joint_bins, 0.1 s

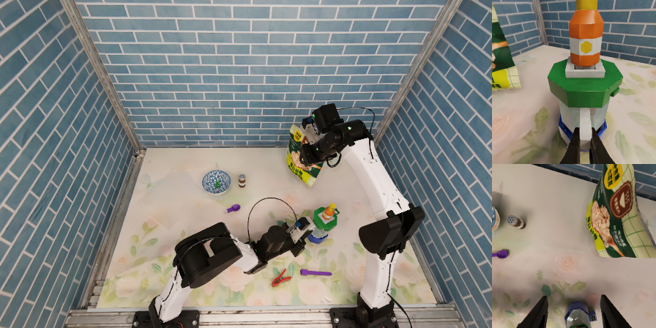R joints 19 116 132 -78 0 0, 442 -156 268, 43 15 -89, 32 -95 -1, 49. L joints -60 120 51 56 1 0, 259 -161 91, 47 -86 -21, -88 -48 0, 10. Camera -112 71 916, 63 -2 -77, -2 -100 1

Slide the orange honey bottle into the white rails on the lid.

128 128 128 128 128 128 140 128 129 128 129 128 128 0
